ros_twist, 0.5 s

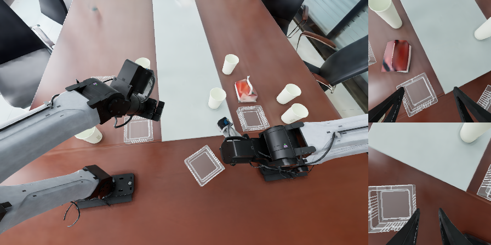R 79 -105 75, 38 14 -92, 42 -91 4, 37. L 247 171 138, 46 -23 -86, -43 -90 1, 93. Camera -53 106 597, 43 -11 -89, -13 -99 6

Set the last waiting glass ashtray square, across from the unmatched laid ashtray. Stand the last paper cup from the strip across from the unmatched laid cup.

right_twist: {linear: {x: -0.026, y: 0.036, z: -0.011}, angular: {x: 0.01, y: -0.02, z: 0.07}}
right_gripper: {position: 0.038}
left_twist: {linear: {x: 0.026, y: -0.119, z: 0.000}, angular: {x: -0.02, y: -0.04, z: -0.24}}
left_gripper: {position: 0.094}
